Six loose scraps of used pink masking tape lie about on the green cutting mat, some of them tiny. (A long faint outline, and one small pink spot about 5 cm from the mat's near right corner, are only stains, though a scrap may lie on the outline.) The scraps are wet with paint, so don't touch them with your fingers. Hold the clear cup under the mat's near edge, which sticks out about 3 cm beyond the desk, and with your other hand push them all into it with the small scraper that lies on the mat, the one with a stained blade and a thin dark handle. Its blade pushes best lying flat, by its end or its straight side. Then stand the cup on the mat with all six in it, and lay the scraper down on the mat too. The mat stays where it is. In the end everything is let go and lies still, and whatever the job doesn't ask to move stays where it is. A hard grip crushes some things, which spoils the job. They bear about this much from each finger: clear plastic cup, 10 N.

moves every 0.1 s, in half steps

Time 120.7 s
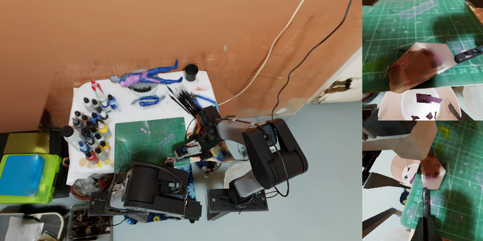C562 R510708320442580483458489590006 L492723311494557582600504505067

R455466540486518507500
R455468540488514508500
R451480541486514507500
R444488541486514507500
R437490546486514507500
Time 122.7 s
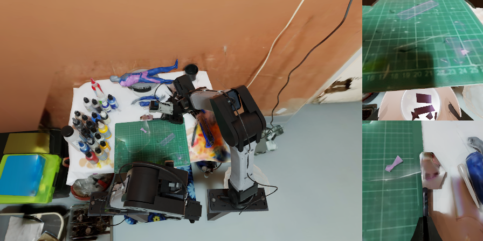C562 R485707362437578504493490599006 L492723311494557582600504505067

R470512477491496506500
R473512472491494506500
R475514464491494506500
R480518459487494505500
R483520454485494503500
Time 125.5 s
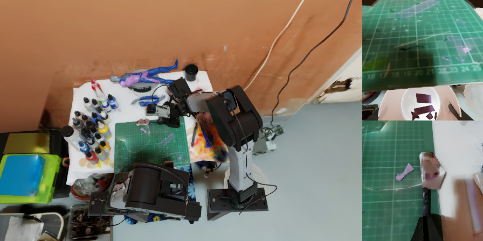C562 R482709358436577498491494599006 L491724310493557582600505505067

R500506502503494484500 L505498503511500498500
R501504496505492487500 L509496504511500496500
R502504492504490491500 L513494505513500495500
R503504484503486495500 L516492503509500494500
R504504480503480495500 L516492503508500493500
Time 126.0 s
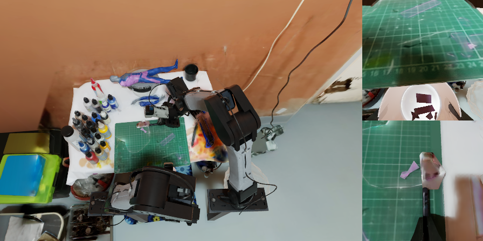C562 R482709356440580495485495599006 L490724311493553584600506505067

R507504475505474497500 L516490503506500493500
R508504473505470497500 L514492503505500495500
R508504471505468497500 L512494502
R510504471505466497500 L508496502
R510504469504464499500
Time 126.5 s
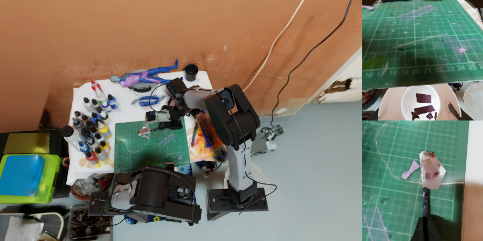C562 R484709351444581484468496595006 L492723311494551586600503505067

R512504470506462499500
R515504468506466499500
R519504469506472499500
R523504466506478499500
R529504459505484497500
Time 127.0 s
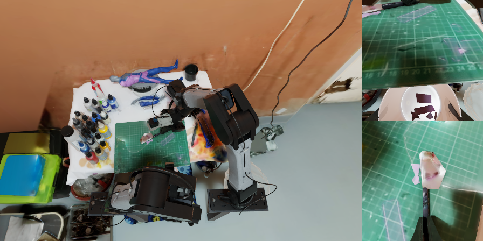C562 R485709347446581476452494588006 L492723311494551586600503505067

R537506449503488496500
R542506447501492494500
R500500500500500500500
R500500500500500500500
R490498520
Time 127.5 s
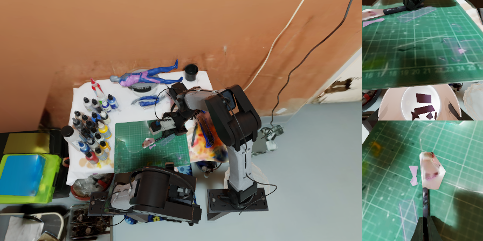C562 R488709342447580472450497586006 L492723311494551586600503505067

R494496517506502501500
R495496515506502501500
R496496518508502500500
R496494518511500498500
R500494518513500497500
R502492521518500493500
R506492520518500493500
R511492517518498493500
R514490511518498493500
R517490506518496493500
R523492499518496493500
R528492492516496493500
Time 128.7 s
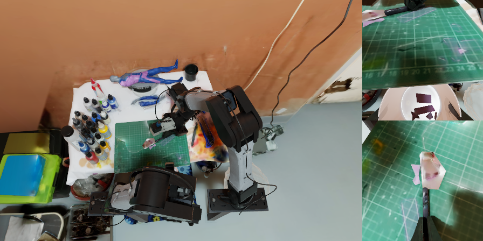C562 R488709341448581473448495585006 L492723311494551586600503505067

R532492486514498493500
R532492484513500495500
R532492482511500496500
R532492482511500496500
R532492484511500496500
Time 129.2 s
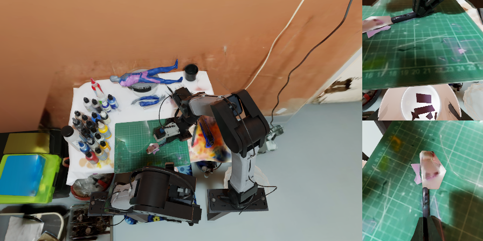C562 R492709336449582473447494585006 L492723311494551586600503505067

R532494482511500496500
R532492484511502496500
R532492484511502496500
R532492484511502496500
R530492484511502498500
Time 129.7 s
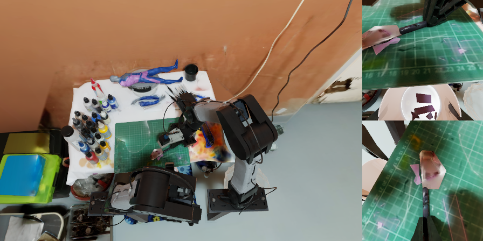C562 R497709330450582473447495584006 L492723311494551586600503505067

R530492486511502498500
R532492486511504498500
R532492486511504498500
R532492486511504498500
R531492488511504498500
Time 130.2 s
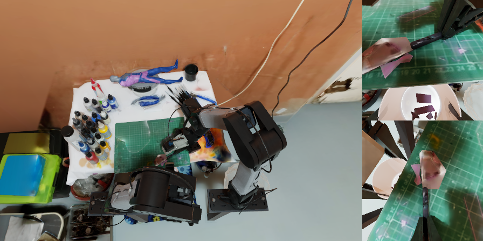C562 R501709324450582473447495585006 L492723311494551586600503505067

R529492490511504498500
R529492490511506498500
R529492490513506499500
R523492499513506499500
R520492502511506498500
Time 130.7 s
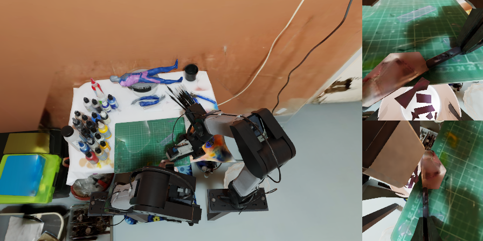C562 R505710319451583474447495585006 L492723311494551586600503505067

R518490504510506500500
R518490504510506500500
R515482507510506500500
R510476512510506500500
R507474518512506502500
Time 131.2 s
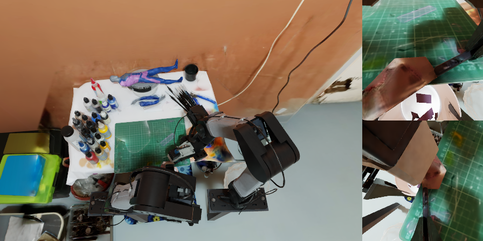C562 R506709318451583474448495585006 L492723311494551586600503505067

R504472521512506502500
R501476523512506502500
R501478525512506502500
R499478526514506503500
R499478526514506503500
R499478526513506505500
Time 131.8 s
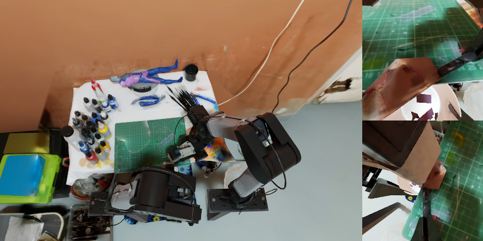C562 R507708317451584475448496585006 L492723311494551586600503505067

R499478526513506505500
R500482520509504504500
R499490512
R498494510
R498494508
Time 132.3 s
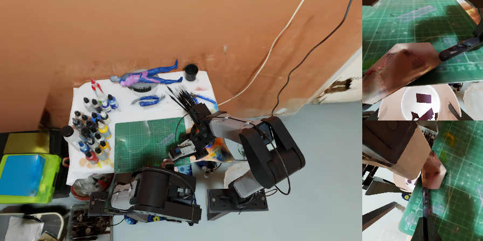C562 R507706319450584478449492586006 L492723311494551586600503505067

R498494508
R497496505
R497498504
hold
hold
R496496507500502500500
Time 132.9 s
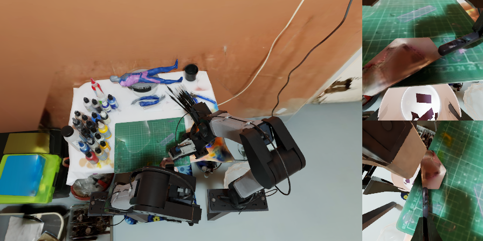C562 R507706320449584480450491586006 L492723311494551586600503505067

R494494517
R492492539498508500500 L500500498
R491494553494510499500 L501498496
R486502567490512498500 L506498489494502499500
R483508572490514498500 L510498482488504498500
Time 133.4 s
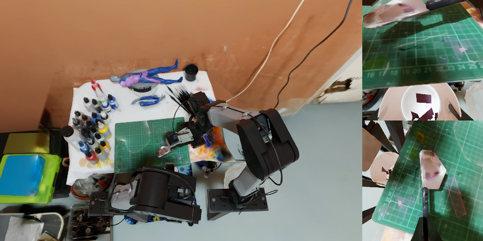C562 R504702332448584484455489588006 L492723310494552585600505504067

R485510552490510498500 L512498482489504496500
R486514548490510498500 L517494477485506495500
R486516546490508498500 L516494473480508496500
R485518550492508498500 L517492469480510496500
R492518529492506498500 L509494477486508499500
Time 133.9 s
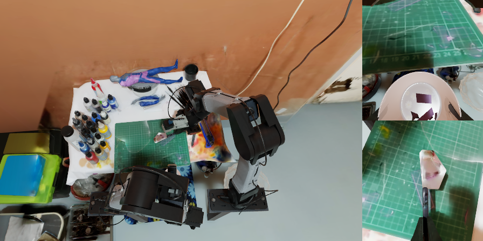C562 R500702344447584486460490591006 L495723306498560580600503500067

R494522521492506498500 L505496478485506501500
R494524519492506498500 L504496480485506501500
R494524521490504498500 L509496477486506497500
R496524518490504498500 L508496479488506498500
R498520512492502498500 L505496485490504498500
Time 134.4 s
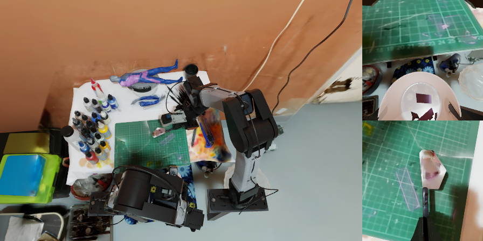C562 R499704349447583487462490592006 L496724303499566575600504498067

R499524504492502498500 L504494489492504498500
R497526504492502498500 L506494489493504496500
R497530504492502498500 L507494487493506496500
R500528502492502498500 L506492489495504497500
R500526502494500499500 L504494493496504497500
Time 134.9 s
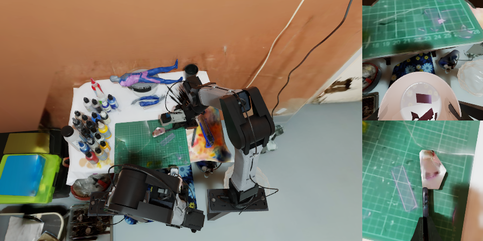C562 R499706350447584485462493592006 L496724302500568573600504496067

R499524504 L501494496
R499522504 L503494496
R500522500 L503494496
R498520500 L503494496
R498518500 L500496498
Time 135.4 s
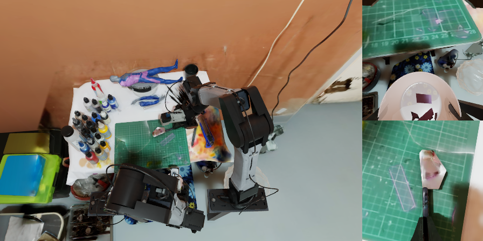C562 R499706351447584485463493592006 L497723301501569573600503496067

R498518498
R498518500
R500516498
R500510498
hold
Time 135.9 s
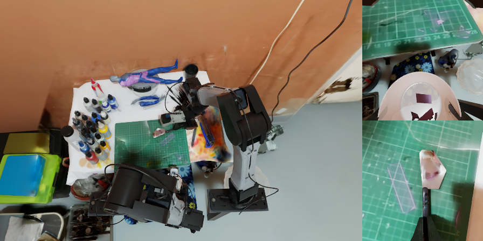C562 R499709351448584484462494593006 L496723301501569572600503495067

hold
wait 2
L500490500
R500502498 L500482500
R500504498 L502464500
R500506498 L500448500
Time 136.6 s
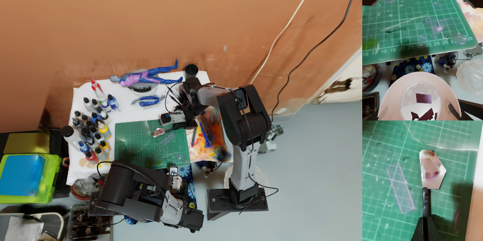C562 R498709351447583484463494593006 L495719301501569573600504495067

R500506498500500500524 L506432499
R501506496498500500524 L515420499
R501504494498500500513 L518422512497500493500
R503502495 L513428525497500493500
R503490495 L500442549
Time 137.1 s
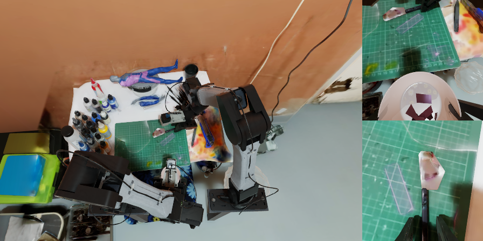C562 R498709351447583484463494593030 L494704304502570572600502495067

R503478495 L492452566
R503476496 L490470555503504505500
R507452504 L477486561503506513500
R512430511 L469494569503506513500
R511426515509500504500 L468494563503506513500
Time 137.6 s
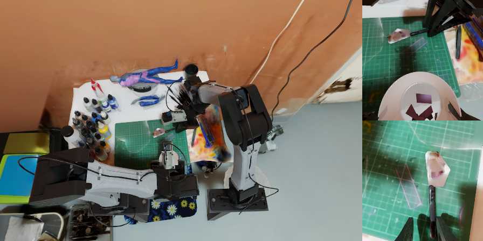C562 R500705350448583480463499593030 L492699317504569572600496499067

R518414520513500505500 L469504553501510516500
R529410516509498504500 L471514551499510516500
R535410518510498502500 L469518549497508516500
R540408525513496505500 L474522535497508516500
R545408522514496503500 L481526525497508516500
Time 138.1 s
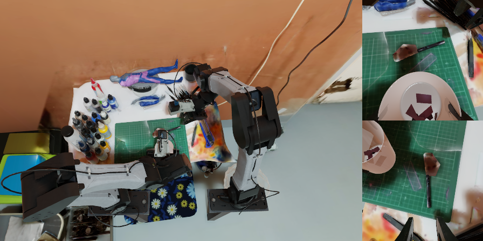C562 R506693352448583480465500594030 L488700326503569573600498497067

R547412520514496503500 L484526519496506511500
R534428515516494503500 L485524513496504511500
R528436512516494503500 L489524506496502509500
R525442507512494502500 L491524502496502507500
R525444507510496502500 L491522502496500507500
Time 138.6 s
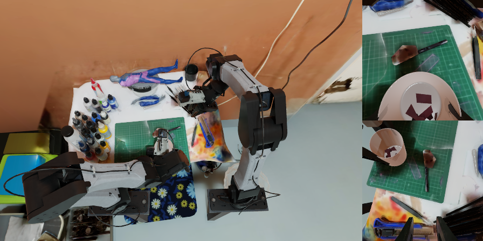C562 R515682355447583481464498593030 L487703328504569572600501494067

R523448509512496501500 L491520502497498505500
R518454504510496500500 L491516502497498505500
R514460501508496500500 L489516502497498505500
R514464501508496500500 L491514502
R514466501508498500500 L491514502497496504500
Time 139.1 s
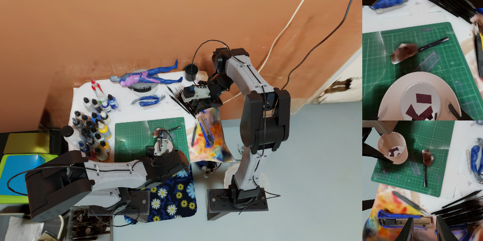C562 R518677357446582482464497593030 L487705328504569572600502493067

R514468501508498500500 L491514502
R515468499506498499500 L491514502
R511470498506498499500 L491514502
R506474499506498499500 L491512502
R503480496506498499500 L491510502
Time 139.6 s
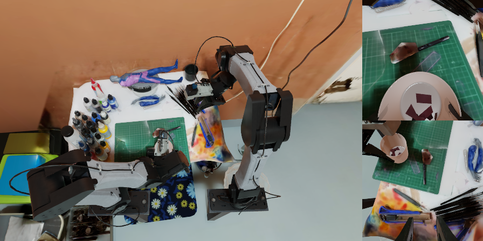C562 R520674358446582483464496593030 L487706328504569572600502493067

R503482496 L491510502
R503482495 L491508502
R503482495 L493506503
R503484496 L496504501
R502486498 L496504501
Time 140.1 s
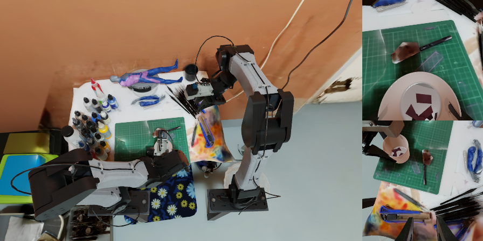C562 R520673357446582484463494593030 L486706329502569572600503494067

R502490498 L496504499
R502496498 L496504499
L496504499
L498504500
L498504500
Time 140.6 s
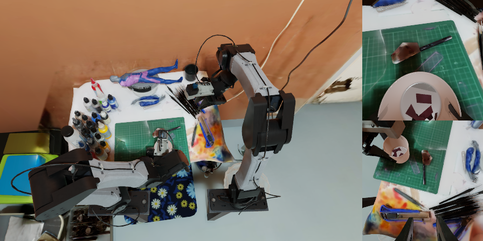C562 R520672357446583484463493593030 L486706329502569572600503494067

R500502500500500498540 L498504500498500502525
R500502500500500500540 L500502500498500502525
R500500500500500500540 L502498498498502500513
R500500500500500500523 L504494501
R500500500500500500511 L506480501
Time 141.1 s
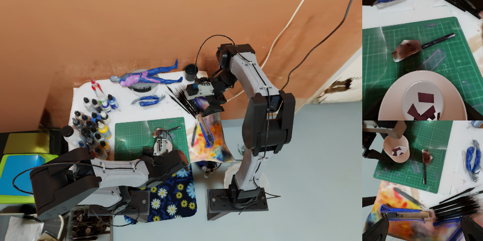C562 R520672357447583484463494593091 L485707328501571570600505495091

L505466503
L513436507505500495500
L524408513506500491500
L528392520509500488500
L528386524509500486500
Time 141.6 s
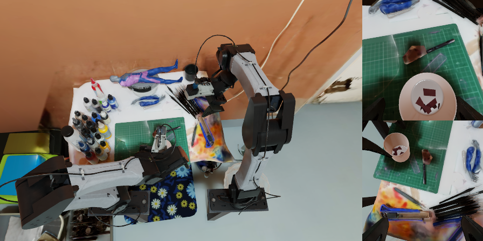C562 R520672357447583484463494593092 L484697328498572569600508495091

L520406521509502488500
L518414522506502489500
L514424519506504493500
L516426522506504493500
L517434518506504493500
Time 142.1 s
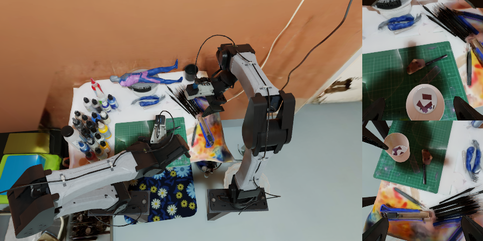C562 R520672357447583484463494593092 L484685331499572570600506496091

L515442515505504495500
L514450513506504493500
L512454513506502493500
L510456510506502493500
L512454511506502493500
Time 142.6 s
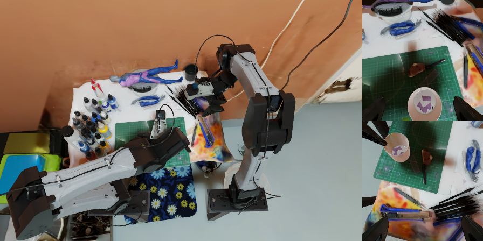C562 R520672357447583484463494593092 L485680332499572570600506496091

L512454513506502493500
L512452513506502493500
L510458510506504493500
L511466508506504493500
L511470506505502495500
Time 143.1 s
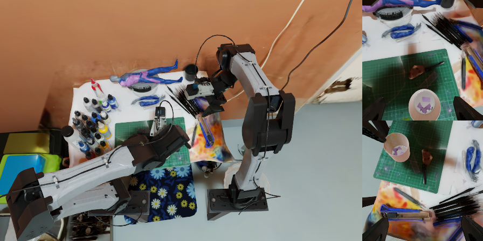C562 R520672357447583484463494593092 L485678333499572570600506495091

L511472506505502495500
L511472506506502493500
L511472506505502495500
L507478504505502495500
L506484501
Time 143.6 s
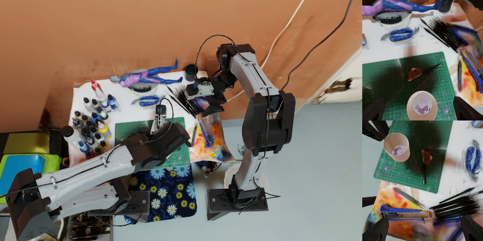C562 R520672357447583484463494593092 L486675334501571571600503495091

L502492500
L502496500
hold
hold
hold
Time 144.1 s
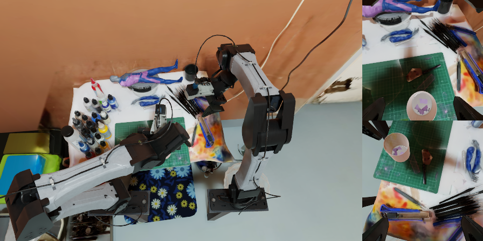C562 R520672357447583484463494593092 L486674334502570571600503495091

hold
hold
hold
hold
hold
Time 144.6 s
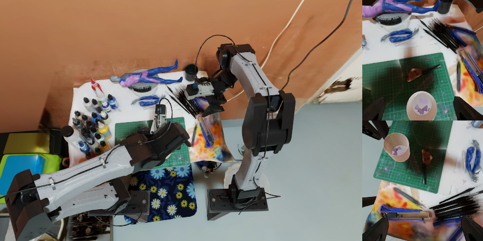C562 R520672357447583484463494593092 L486674334502570571600503495091

hold
hold
hold
hold
hold
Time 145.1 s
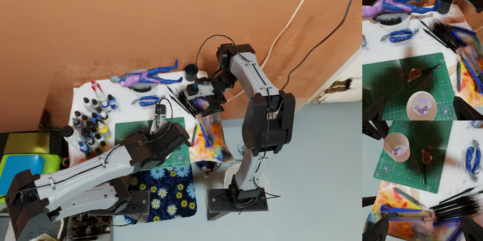C562 R520672357447583484463494593092 L486674334502570571600503495091

done
